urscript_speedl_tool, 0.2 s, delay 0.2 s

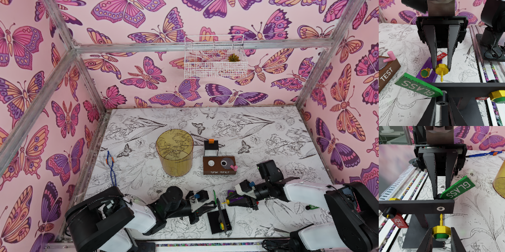R 142 788 276, -93 32 -18, -19 1 98, 21. L 71 790 261, 93 31 18, 19 0 -98, 15. Camera 887, -1 77 64, 100 2 0

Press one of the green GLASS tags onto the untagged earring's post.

speedl(in_tool([0.001, -0.002, 0.012, 0.03, 0.04, 0.01]), a=5) # right
rq_move(225) # right
speedl(in_tool([-0.004, 0.001, 0.011, 0.00, 0.00, 0.00]), a=5) # left
rq_move(231) # left
